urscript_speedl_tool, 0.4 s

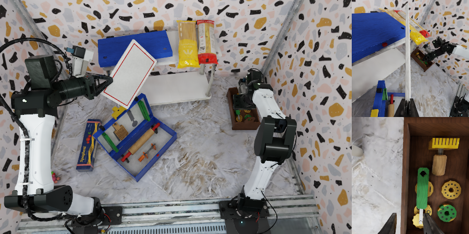R 308 851 597, -9 93 36, 100 9 3, 35. L -218 510 461, 75 33 58, 66 -39 -64, 5. Camera 949, 0 85 53, 100 0 0

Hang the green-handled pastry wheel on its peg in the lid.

speedl(in_tool([0.021, 0.033, 0.022, -0.03, -0.04, 0.03]), a=5) # right
rq_move(160) # right
speedl(in_tool([0.000, 0.000, 0.000, 0.00, 0.00, 0.00]), a=5) # left
rq_move(255) # left
